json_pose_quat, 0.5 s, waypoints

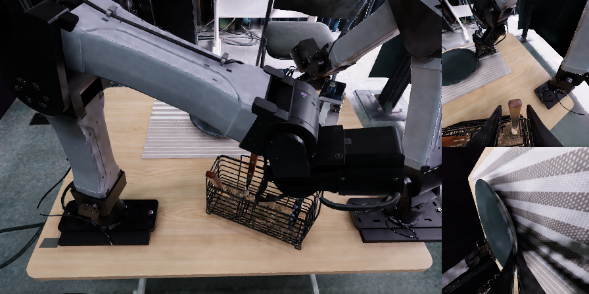R 323 -48 29, -1 78 -63, -1 -63 -78, 6. L 21 -89 191, 66 -43 -61, -50 -86 6, 40. Camera -284 80 552, 67 -1 -75, -1 -100 1
{"right": {"position": [0.323, -0.048, 0.029], "rotation": [0.431, -0.902, 0.000, 0.008], "gripper": 0.006}, "left": {"position": [0.021, -0.089, 0.191], "rotation": [0.140, 0.871, -0.220, 0.417], "gripper": 0.040}}

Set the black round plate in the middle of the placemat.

{"right": {"rotation": [0.431, -0.902, 0.001, 0.006], "gripper": 0.000}, "left": {"position": [0.019, -0.090, 0.187], "rotation": [0.141, 0.875, -0.227, 0.403]}}
